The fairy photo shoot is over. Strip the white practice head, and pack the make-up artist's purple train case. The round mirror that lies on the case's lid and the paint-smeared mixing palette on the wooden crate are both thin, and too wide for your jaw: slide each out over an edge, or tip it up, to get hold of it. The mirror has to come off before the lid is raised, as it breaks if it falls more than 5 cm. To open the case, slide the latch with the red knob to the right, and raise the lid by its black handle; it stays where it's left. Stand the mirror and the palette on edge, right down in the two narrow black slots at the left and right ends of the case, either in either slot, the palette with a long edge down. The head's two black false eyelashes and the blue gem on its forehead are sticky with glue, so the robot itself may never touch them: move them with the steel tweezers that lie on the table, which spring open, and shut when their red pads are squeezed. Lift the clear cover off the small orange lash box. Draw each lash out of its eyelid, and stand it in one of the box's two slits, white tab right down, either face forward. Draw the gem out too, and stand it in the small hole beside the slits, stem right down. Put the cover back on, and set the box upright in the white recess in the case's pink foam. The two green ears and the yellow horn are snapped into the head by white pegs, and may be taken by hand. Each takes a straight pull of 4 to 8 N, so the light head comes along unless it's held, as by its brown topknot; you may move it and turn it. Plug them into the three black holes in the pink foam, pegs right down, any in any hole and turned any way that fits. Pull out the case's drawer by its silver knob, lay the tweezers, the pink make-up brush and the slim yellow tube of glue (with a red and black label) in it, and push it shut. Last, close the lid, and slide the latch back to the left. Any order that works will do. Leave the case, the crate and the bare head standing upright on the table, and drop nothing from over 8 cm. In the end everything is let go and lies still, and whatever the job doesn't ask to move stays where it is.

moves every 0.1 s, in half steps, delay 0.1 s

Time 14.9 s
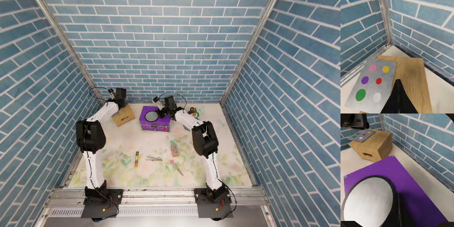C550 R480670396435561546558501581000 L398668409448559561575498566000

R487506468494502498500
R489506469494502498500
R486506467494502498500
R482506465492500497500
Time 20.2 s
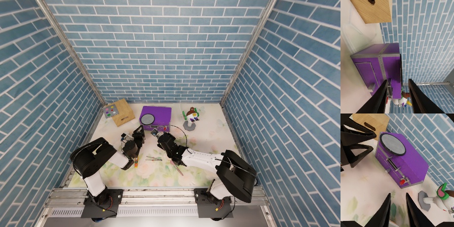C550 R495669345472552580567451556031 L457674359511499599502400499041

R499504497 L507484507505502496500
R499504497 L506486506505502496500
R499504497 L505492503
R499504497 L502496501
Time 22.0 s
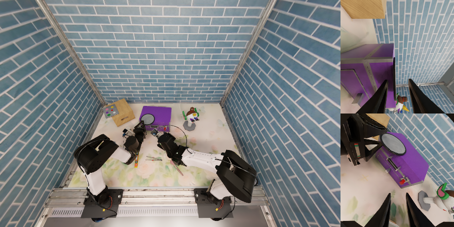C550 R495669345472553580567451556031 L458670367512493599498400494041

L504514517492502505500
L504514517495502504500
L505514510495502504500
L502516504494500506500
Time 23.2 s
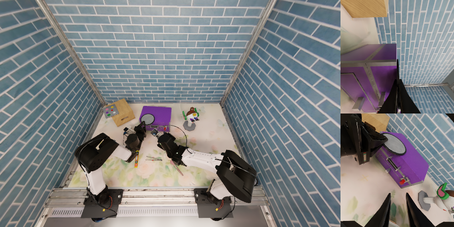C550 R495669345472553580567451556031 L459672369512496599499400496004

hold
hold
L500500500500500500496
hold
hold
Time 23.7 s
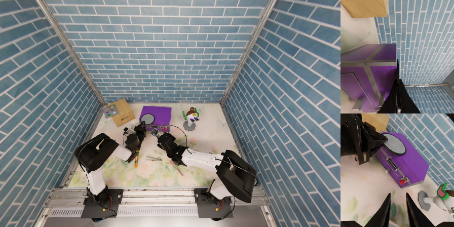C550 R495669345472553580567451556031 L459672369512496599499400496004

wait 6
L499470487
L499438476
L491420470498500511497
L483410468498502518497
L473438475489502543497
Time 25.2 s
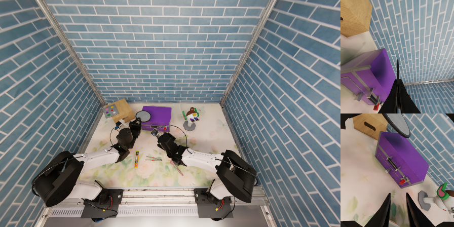C550 R495669345472553580567451556031 L453654364514506599525403503004

L459484493469518596497
L460500488466524597497
L459510486463528598497
L456520483462532595497
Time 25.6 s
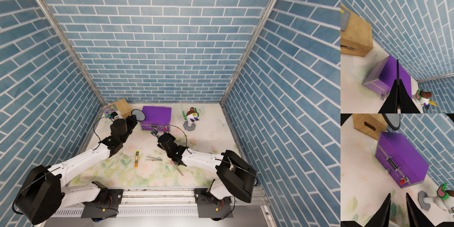C550 R495669345472553580567451556031 L446651365513526596564424512004

L454520482462536592497
L454526480462542588497
L454530480463546583497
L454542480461550579497
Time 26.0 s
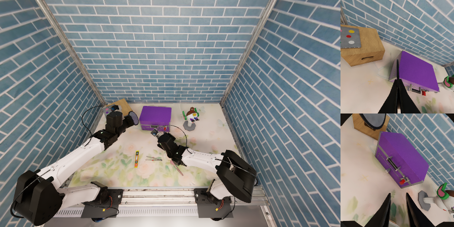C550 R495669345472553580567451556031 L438653363512549586591460510004

L454554482456552579497
L472540484469542556497
L487520487483528534497
L498502489495518516497
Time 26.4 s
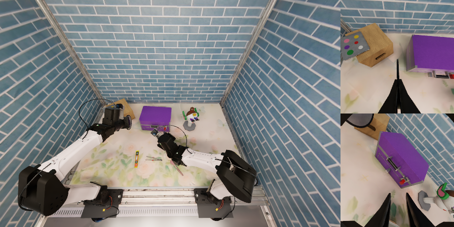C550 R495669345472553580567451556031 L430660361508568573600493496004

L499490497500510507497
L499484502502504504497
L498482503
L497482505
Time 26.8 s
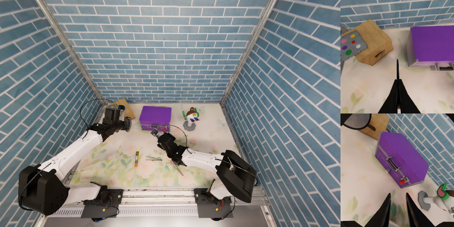C550 R495669345472553580567451556031 L430661360509571570599498490004

L497486505
L496490502
L499492502
L500494500
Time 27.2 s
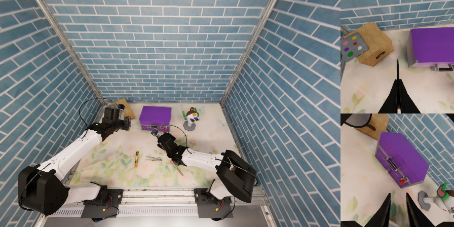C550 R495669345472553580567451556031 L430660360508571570599498490004

L500494500
L500494500
L500494500
L500494500
L500496500
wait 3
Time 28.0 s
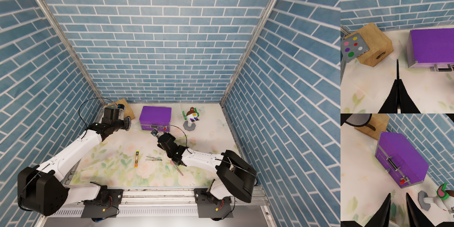C550 R495669345472553580567451556031 L430660360509570571599498490004

R484508518514488478500
R467514536527474455500
R451520549537464436500
R444512557546458429500
R441496562551454428500
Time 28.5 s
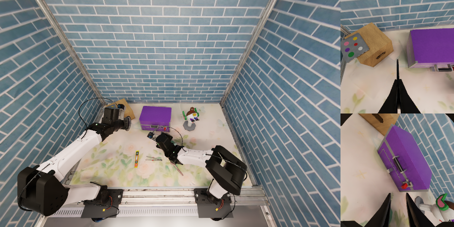C550 R490674349474552581548434558031 L430660360509570571599498490004

R439492565554452428500
R444490561542462446500
R451492557531472463500
R469488537519482481500
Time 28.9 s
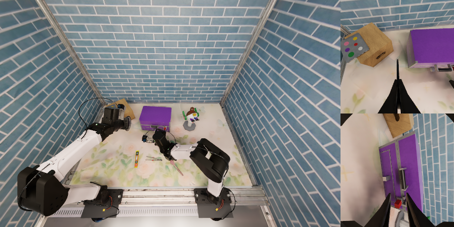C550 R481676358474545586512414549031 L430660360509570571599498490004

R479488522513488492500
R486490510508492495500
R488492507504492498500
R490496505503494499500
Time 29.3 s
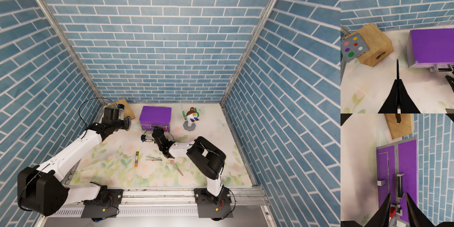C550 R479675361473541587505410544031 L430660360509570571599498490004

R490496505
R492496505
R495498504
hold
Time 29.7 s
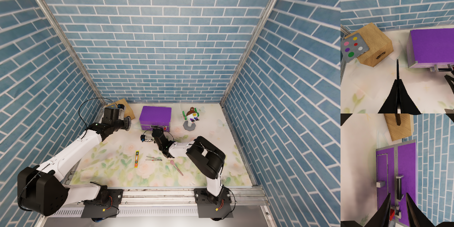C550 R478675361471541587503410543031 L430660360509570571599498490004

hold
hold
hold
R497504508
R493506515
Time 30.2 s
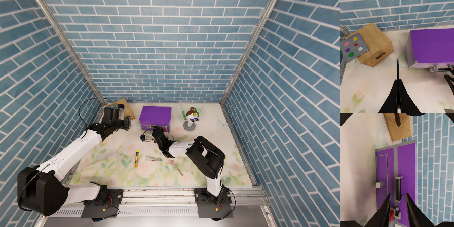C550 R477675361470540586503410543031 L430659360509570571599498490004

R491510521
R492510523
R490508522
R490508522
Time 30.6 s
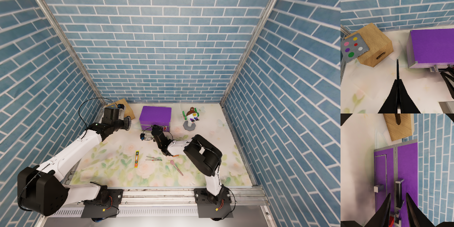C550 R476676365471541587504410543031 L430659360509570571599498490004

R494504513
R497504505
R501476503503500499500
R501448506504500500500
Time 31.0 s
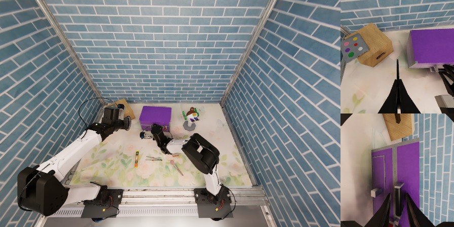C550 R475677367471540587504410543031 L430659360509570571599498490004

R502424511507500500500
R504402517509500501500
R506382523512500503487
R509374530514502504487
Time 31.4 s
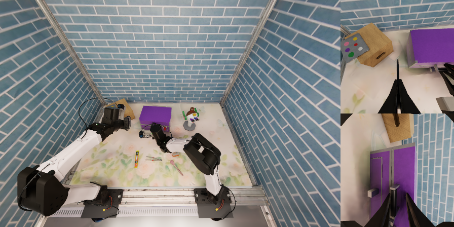C550 R474673368470542586500410544029 L430659360509570571599498490004

R511368538518504505492
R513364542522504507500
R513372542520504506500
R513380542520502506500
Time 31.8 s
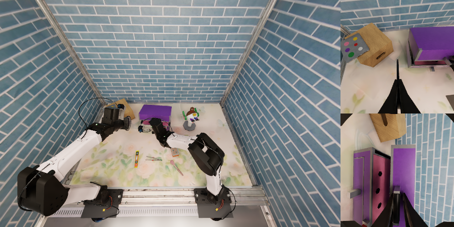C550 R474662373470538587500408540019 L430659360509570571599498490004

R514386545518502505500
R516390549518502505500
R518400552517502504500
R517410554517502504500
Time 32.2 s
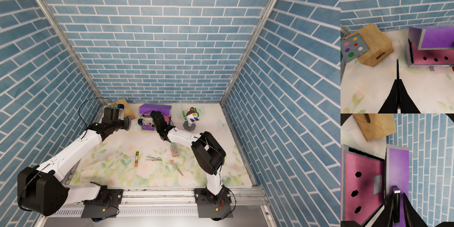C550 R474651380469533589500406534019 L430659360509570571599498490004

R511422557515502503500
R509432560515502503500
R508440562515502503500
R509446560515500503500
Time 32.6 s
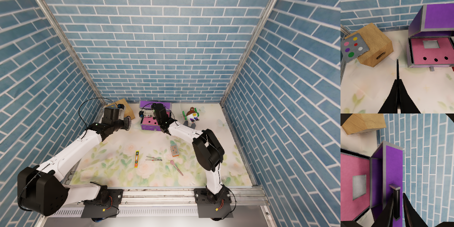C550 R476643390470528591501404529019 L430659360509570571599498490004

R509456563515500503490
R508462565513500501490
R507466566514500500495
R507472566513500501500
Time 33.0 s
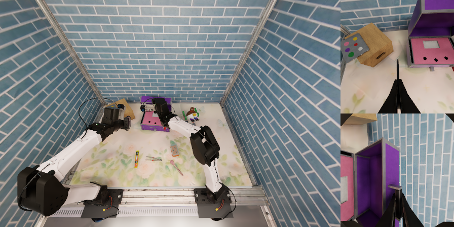C550 R477639400470523593501403524012 L430659360509570571599498490004

R509480560513500501500
R507486552512500500500
R505490544509500501500
R505490529506500502500
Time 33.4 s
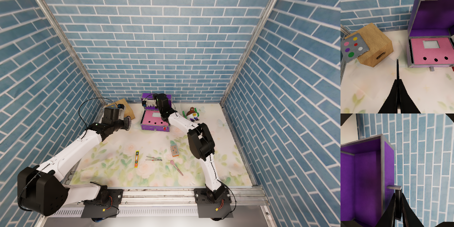C550 R478638409470518594501402519012 L430659360509570571599498490004

R504494524506500502500
R503496521
R504496524
R504498524506500502500
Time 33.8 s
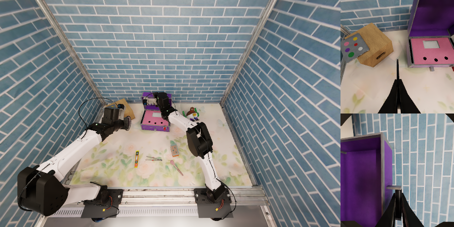C550 R478638414470516594501401517012 L430659360509570571599498490004

R503498521
R501500520
R502500518
R501498513
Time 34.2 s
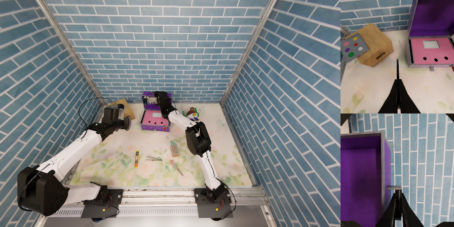C550 R479638416470514594500401515012 L430659360509570571599498490004

R502498508
R502498504502500501509
R501498503502500501509
R501498503502500501507
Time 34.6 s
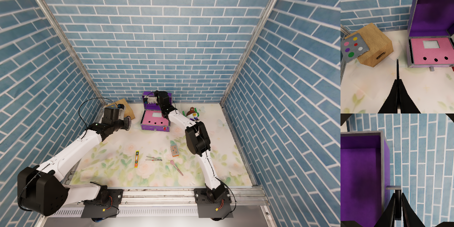C550 R479638417470513595501401514017 L430659360509570571599498490004

R502506501
R502506501
R502506501
R502506501
R500506500
R500506500
R500506500
R502506501
R500506500
R500506500
R500504500
R500506500
R500506500
R500506500
R500506500
R500504500
R510484478
R518462454
R524462441
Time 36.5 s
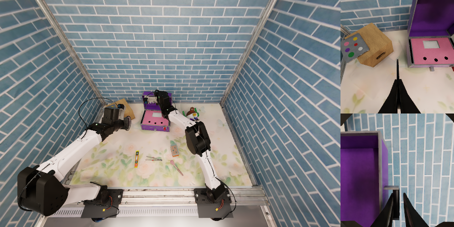C550 R479637416470512595501401512020 L430659360509570571599498490004

R526460438496502500500
R525468428486496496500
R527476415478490493500
R533494390461482487500
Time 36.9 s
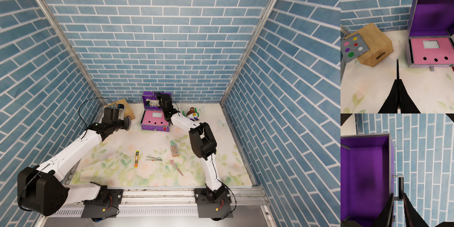C550 R483639409469518593500402518020 L430659360509570571599498490004

R537514374449474484500
R541524362442472484540
R543534356436470485540
R542546354431472489540
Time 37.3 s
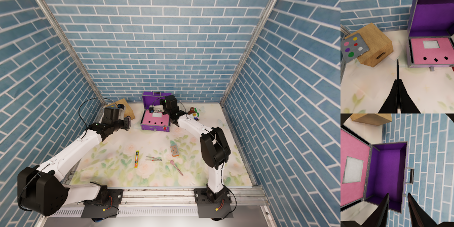C550 R489643394462540583491409540049 L430659360509570571599498490004

R539558347426472490531
R542566344423474493521 L546490513501500498497
R542566339421474497507 L592480526
R543564337422478499500 L630474541503500499497
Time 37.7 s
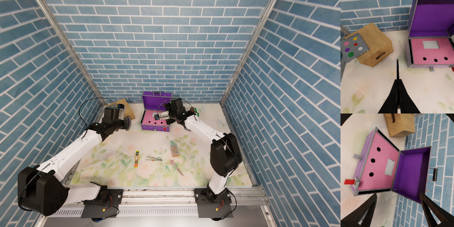C550 R495653378456566561482427566089 L432659361509570571599498489004

R543560335421480504500 L639476547503498499497
R539558332422482507500 L624488544502492501497
R539554332420484510500 L615496543501488503497
R538552334420488513500 L617500544502488504497
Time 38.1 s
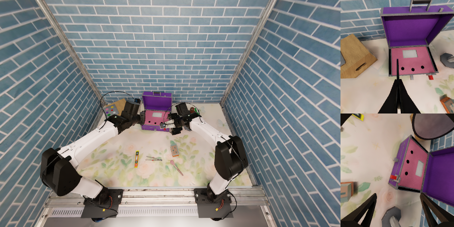C550 R503670359451583526478460589090 L460654370515567573599495484004

R537550336421490516500 L618504543502488504497
R532544347427492517500 L618508543504490505497
R526538357434494517500 L618514543504490505497
R514530394454494516500 L614520541504490505497
